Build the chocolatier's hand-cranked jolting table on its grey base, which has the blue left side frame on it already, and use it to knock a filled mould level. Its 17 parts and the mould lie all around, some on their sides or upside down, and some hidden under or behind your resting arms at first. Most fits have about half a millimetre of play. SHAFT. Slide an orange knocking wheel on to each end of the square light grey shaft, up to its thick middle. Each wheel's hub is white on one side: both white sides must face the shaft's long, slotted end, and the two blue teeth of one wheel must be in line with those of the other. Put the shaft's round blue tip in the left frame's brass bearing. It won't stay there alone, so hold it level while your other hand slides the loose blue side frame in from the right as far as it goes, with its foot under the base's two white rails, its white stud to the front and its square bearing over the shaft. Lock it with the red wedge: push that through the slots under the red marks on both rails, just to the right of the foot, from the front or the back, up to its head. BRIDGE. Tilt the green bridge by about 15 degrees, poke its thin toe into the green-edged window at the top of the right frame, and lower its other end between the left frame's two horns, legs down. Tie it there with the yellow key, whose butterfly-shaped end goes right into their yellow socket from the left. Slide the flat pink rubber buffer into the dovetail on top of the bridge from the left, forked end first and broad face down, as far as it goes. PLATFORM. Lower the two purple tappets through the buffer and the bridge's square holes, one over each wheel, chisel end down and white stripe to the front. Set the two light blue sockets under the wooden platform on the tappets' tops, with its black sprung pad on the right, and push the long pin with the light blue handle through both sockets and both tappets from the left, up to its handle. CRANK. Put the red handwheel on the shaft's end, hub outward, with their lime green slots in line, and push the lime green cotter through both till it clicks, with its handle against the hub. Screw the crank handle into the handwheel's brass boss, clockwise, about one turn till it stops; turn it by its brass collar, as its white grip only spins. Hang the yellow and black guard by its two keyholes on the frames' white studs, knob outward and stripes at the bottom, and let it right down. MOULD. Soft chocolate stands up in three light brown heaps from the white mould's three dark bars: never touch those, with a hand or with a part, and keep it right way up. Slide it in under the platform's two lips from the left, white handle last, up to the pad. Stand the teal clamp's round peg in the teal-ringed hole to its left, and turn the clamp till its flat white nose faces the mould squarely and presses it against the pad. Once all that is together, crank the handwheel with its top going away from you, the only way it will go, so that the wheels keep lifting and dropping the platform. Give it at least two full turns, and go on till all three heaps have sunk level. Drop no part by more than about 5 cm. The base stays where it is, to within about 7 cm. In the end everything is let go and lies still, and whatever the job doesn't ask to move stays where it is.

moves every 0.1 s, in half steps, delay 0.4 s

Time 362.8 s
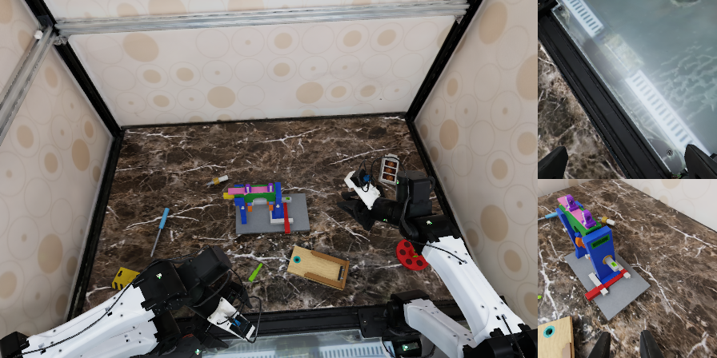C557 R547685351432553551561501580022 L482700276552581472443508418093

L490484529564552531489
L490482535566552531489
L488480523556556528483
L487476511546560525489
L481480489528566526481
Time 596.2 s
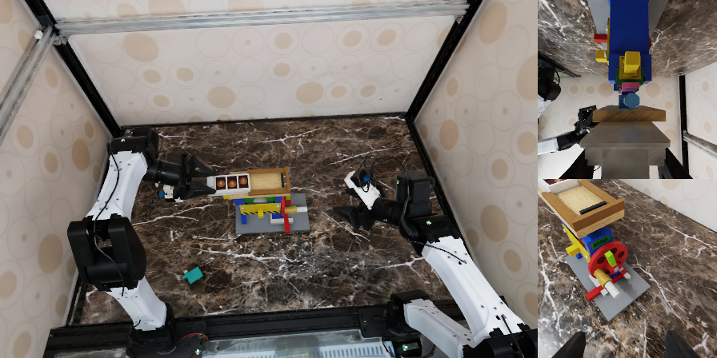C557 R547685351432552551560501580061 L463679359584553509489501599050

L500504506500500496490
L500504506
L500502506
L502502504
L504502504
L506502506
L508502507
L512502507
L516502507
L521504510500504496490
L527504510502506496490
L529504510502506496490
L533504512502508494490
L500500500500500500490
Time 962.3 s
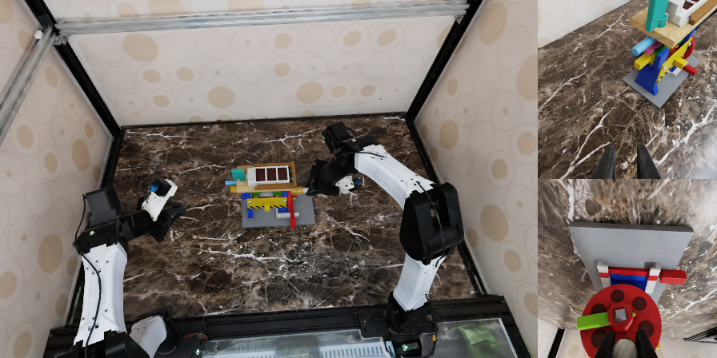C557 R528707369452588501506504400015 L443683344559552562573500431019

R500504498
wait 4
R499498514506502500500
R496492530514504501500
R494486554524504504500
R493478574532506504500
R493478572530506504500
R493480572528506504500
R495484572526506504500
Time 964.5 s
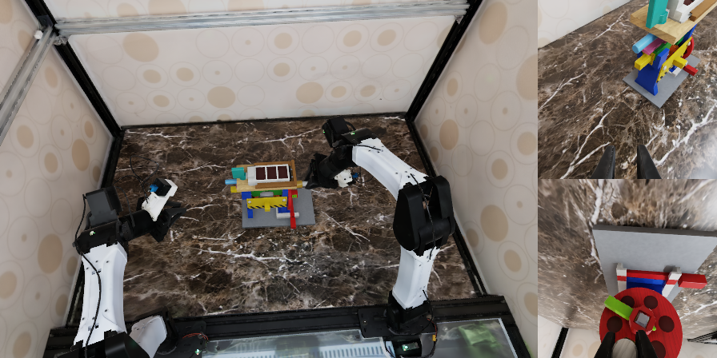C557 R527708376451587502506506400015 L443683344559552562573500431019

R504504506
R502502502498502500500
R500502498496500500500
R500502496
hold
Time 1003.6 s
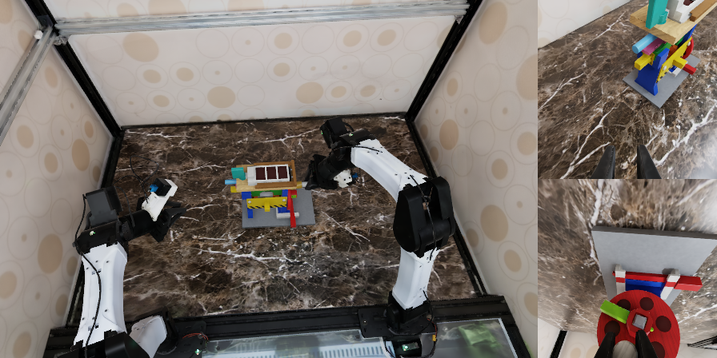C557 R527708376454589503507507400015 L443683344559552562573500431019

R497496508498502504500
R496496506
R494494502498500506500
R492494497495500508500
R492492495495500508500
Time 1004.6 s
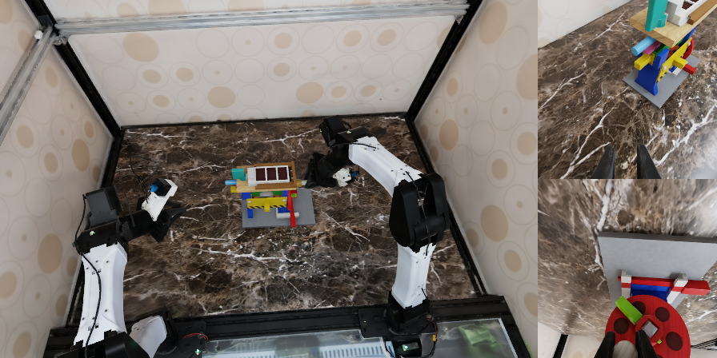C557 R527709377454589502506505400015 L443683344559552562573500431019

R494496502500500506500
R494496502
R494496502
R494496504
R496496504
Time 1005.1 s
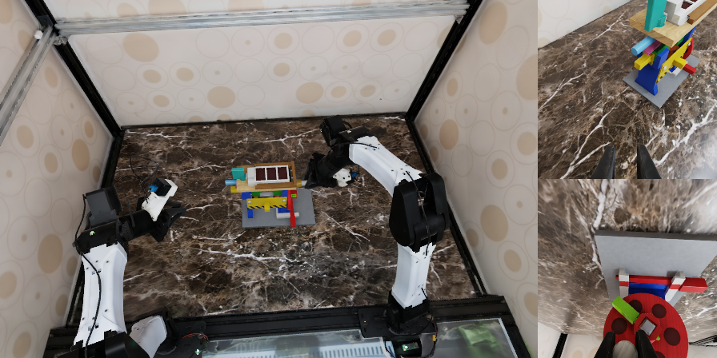C557 R527709377453588500506504400015 L443683344559552562573500431019

R496496504
R496496504
R496496502
R496498502
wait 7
R502498506
R503500512504502500500
R503504514504504498500
R503506518506504498500
R506516528506504496500
R509526537509504493500
R510534535505504492500
R512536529503504490500
R515538519501504488500
R515540513499502488500
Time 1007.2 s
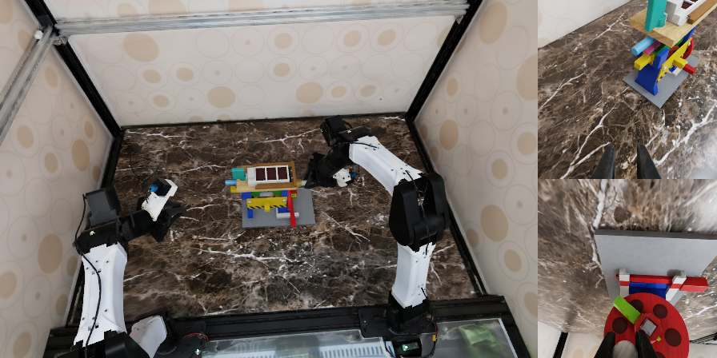C557 R527710377452588500506503400015 L443683344559552562573500431019

R515546509497502486500
R516554505495502486500
R516554497493502485500
R519552489491502485500
R519550485491500487500
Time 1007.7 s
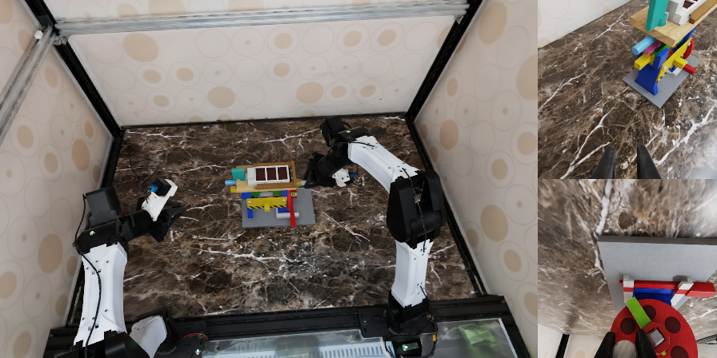C557 R527713379452588500505502400015 L443683344559552562573500431019

R519552481489500487500
R515548481489500489500
R511540481491500491500
R516546467487500489500
R521554453481500485500
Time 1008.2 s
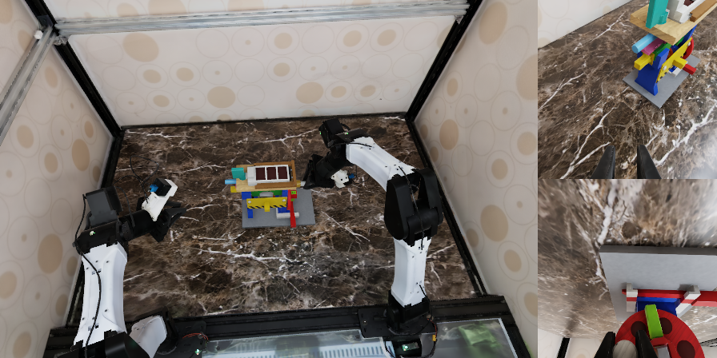C557 R527716380452588499505502400015 L443683344559552562573500431019

R522556447479498484500
R520552443477498484500
R520550439477498484500
R519546435477498484500
R519544433477496484500
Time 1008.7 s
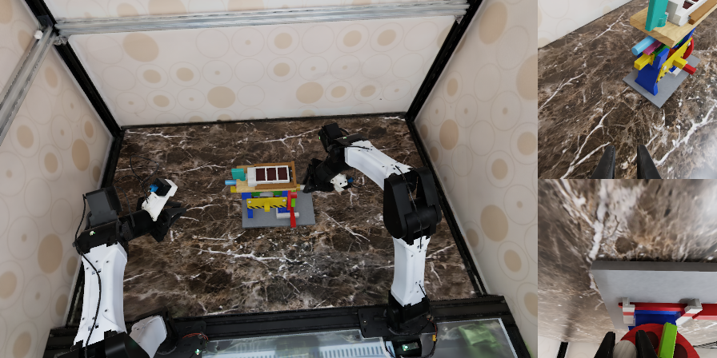C557 R527720378452587498505500400015 L443683344559552562573500431019

R519536435479496484500
R518528445485496487500
R518526447487496487500
R513520451491496489500
R511516455493498489500
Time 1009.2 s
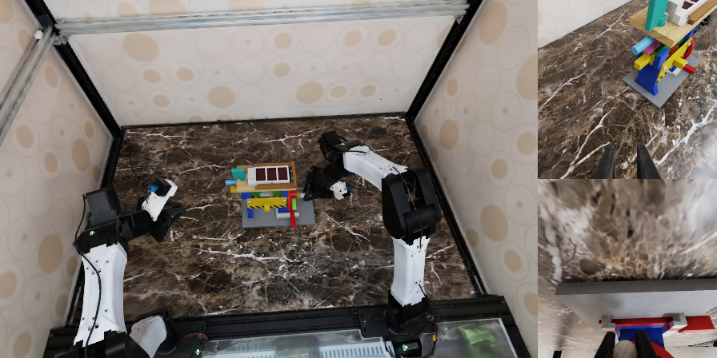C557 R527725373452587492505493400015 L443683344559552562573500431019

R510510465495498490500
R508506472497498492500
R508502478499498492500
R508502478499498492500
R505500484501498492500
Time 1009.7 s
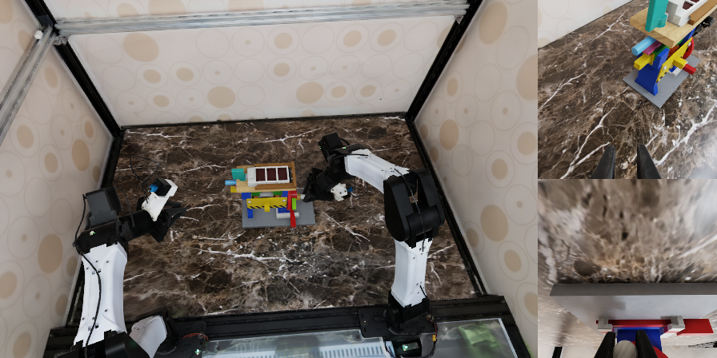C557 R527725373450587496505498400015 L443683344559552562573500431019

R505498488503498492500
R502496494507498492500
R502494498508500495500
R502494500508500495500
R502494498506500494500
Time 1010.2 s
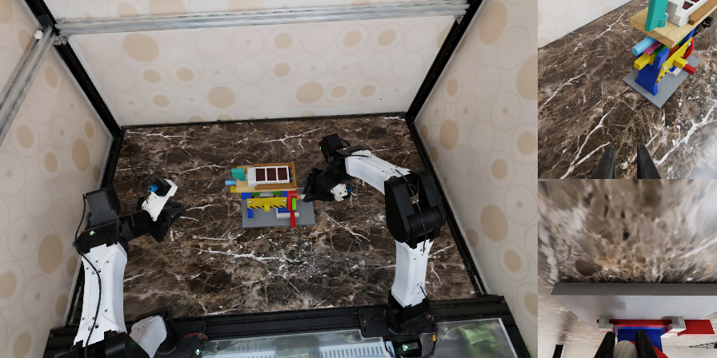C557 R527725373450586497505499400015 L443683344559552562573500431019

R502494498507500492500
R502494498507500492500
R502494498507500492500
R502494498507500492500
R502494498507500492500
R502494498504500494500
R502496498
R502496496
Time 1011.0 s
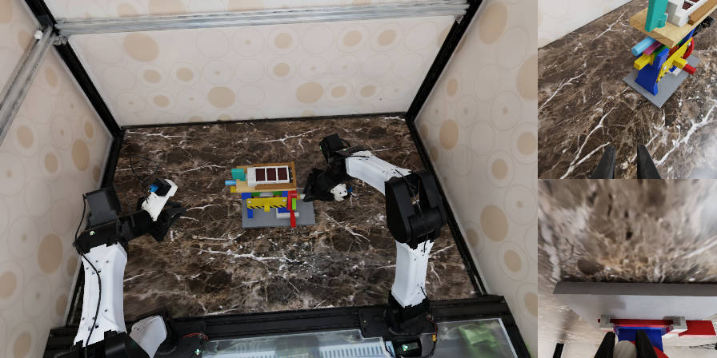C557 R527725374450587498505501400015 L443683344559552562573500431019

R502498496
R502498496
R502498494
R502498496
R502498498
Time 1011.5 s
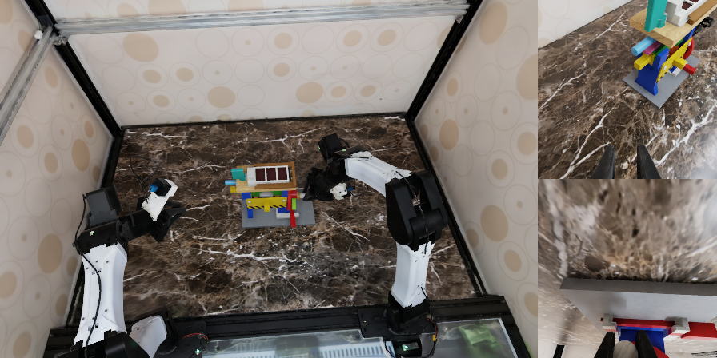C557 R527724374452588501505503400015 L443683344559552562573500431019

R500498498
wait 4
R503498492496498500500
R503500484492498497500
R504508466484498497500
R507514450478496494500
R509518432472496494500
R510524412466494494500
R508520414468494496500
R505516422472494496500
R503512434478494498500
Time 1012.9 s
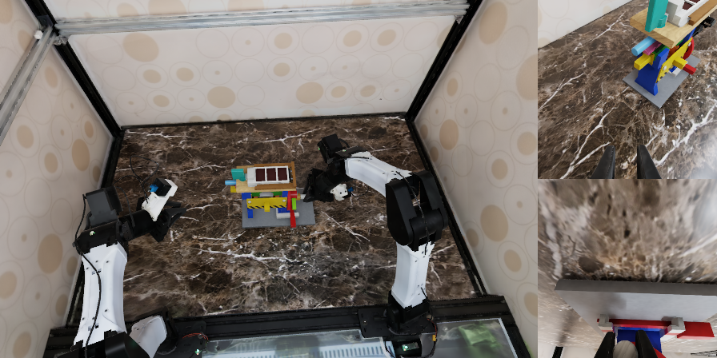C557 R527725372453588499505501400015 L443683344559552562573500431019

R502510440480496499500
R500508444482496499500
R499508450484496499500
R497508460488496499500
R495504462490496501500
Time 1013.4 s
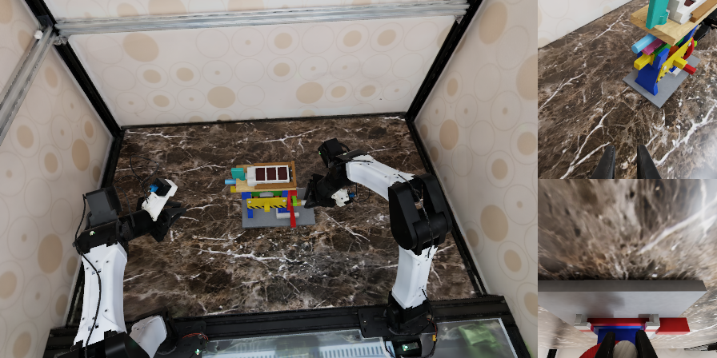C557 R528724366452588495506497400015 L443683344559552562573500431019

R494500468492496501500
R494494476496496502500
R493494479498496502500
R493492485500498502500
R489484479500496504500
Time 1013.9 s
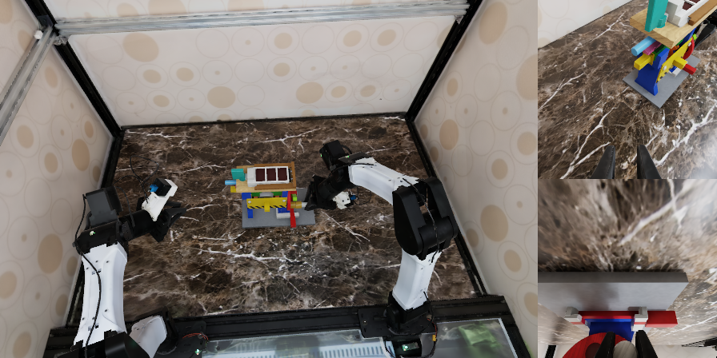C557 R528722364451587496505498400015 L443683344559552562573500431019

R486478475498496506500
R485472479499496508500
R483470483499496508500
R483470491501496508500
R482470499503496510500
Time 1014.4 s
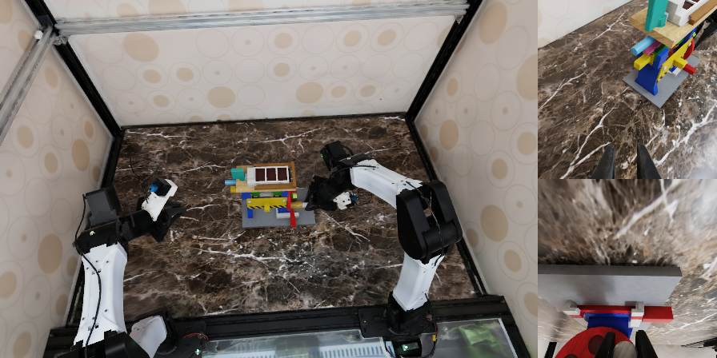C557 R528720363451587498505501400015 L443683344559552562573500431019

R482468503505498510500
R481464507505498508500
R481460511509498511500
R479454517511498511500
R483458519511498509500
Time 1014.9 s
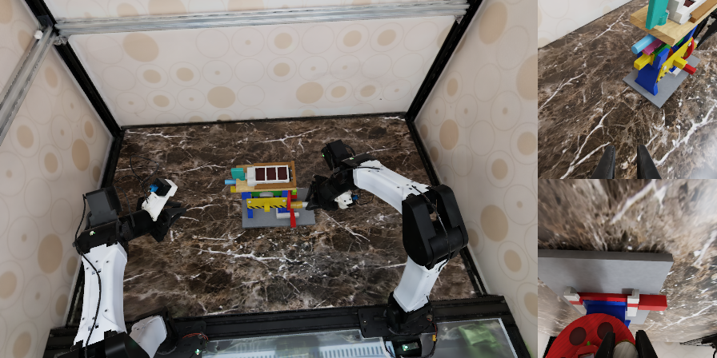C557 R528717362451587499506502400015 L443683344559552562573500431019

R485470519508500505500
R489484513504500502500
R493490512502500500500
R493492510502500498500
R495496508500500498500
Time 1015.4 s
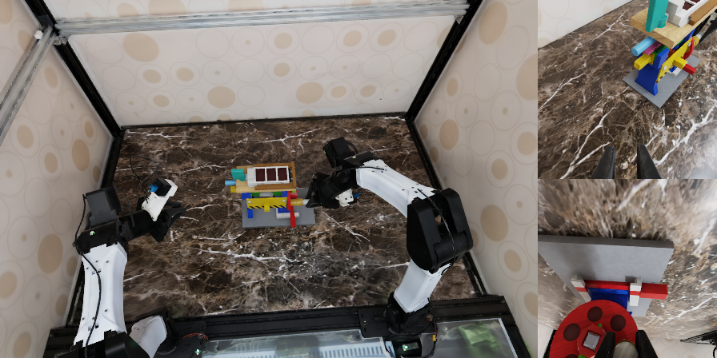C557 R528713363450586502505505400015 L443683344559552562573500431019

R500500504496500496500
R500502502496500496500
R500502502496500496500
R500504500496500496500
R500504500496500496500
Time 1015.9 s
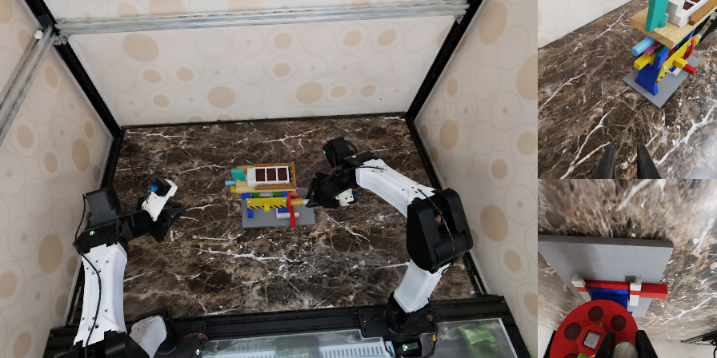C557 R528713363450587502505505400015 L443683344559552562573500431019

R500504502496500496500
R500504502
R500504502
R500506500
R500506500
R500506500
R500506500
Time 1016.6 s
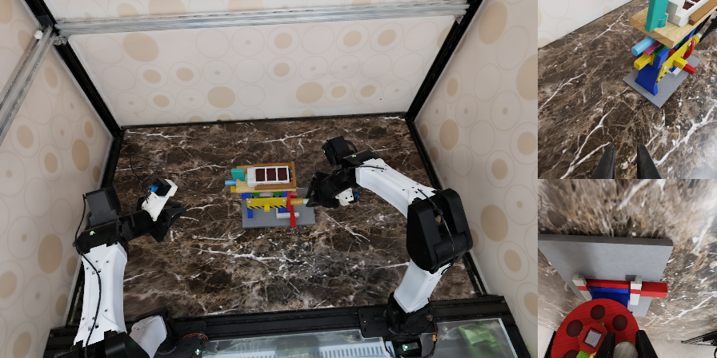C557 R528712363451587502505505400015 L443683344559552562573500431019

R500506500
R500506500
R495490512506498502500
R488476523512498507500
R481462537519498511500
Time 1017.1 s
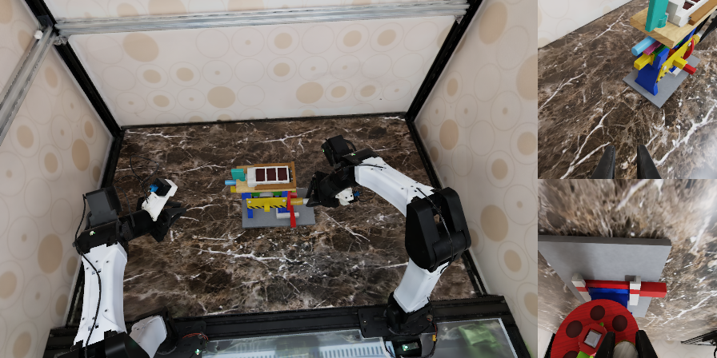C557 R528713363452588500505503400015 L443683344559552562573500431019

R476448550527498516500
R478446553527500516500
R478444559527500516500
R478444563529500514500
R479446565529500514500
R479454565527500516500
R479454567527502516500
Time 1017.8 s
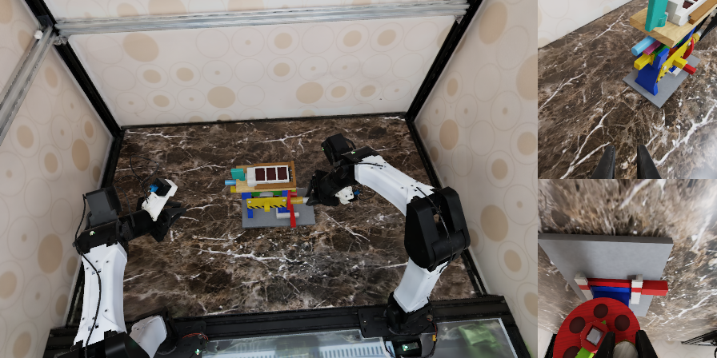C557 R528711364452588501505504400015 L443683344559552562573500431019

R481454571527502516500
R481452575529502514500
R483458567525500512500
R486466557519500511500
R486468561521502512500
